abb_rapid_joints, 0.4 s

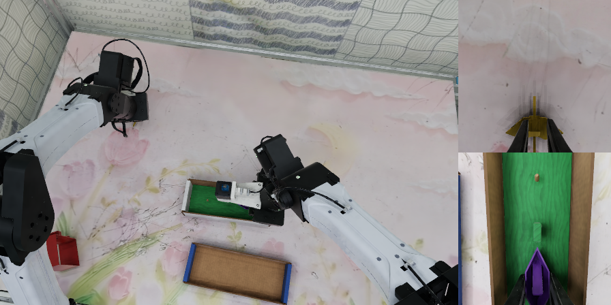R joints 35 114 78 -44 -16 -55, 305 -27 43, -2 34 -94, 100 2 -1, 24. L joints -2 123 90 -31 -7 -13, 507 304 33, 41 9 -91, 21 -98 0, 21. Camera 150 12 767, 35 4 -94, 15 -99 1
T_ROB_R: MoveAbsJ [35.3,113.5,78.4,-43.5,-16.1,-54.5], vmax, fine, tool0;
T_ROB_R: g_MoveTo 23.7;
T_ROB_L: MoveAbsJ [-1.8,123.2,89.6,-31.0,-7.5,-12.8], vmax, fine, tool0;
T_ROB_L: g_MoveTo 20.7;

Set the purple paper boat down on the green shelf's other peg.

T_ROB_R: g_MoveTo 22.4;
T_ROB_L: MoveAbsJ [-1.6,123.5,88.1,-30.3,-7.2,-12.6], vmax, fine, tool0;
T_ROB_L: g_MoveTo 21.2;
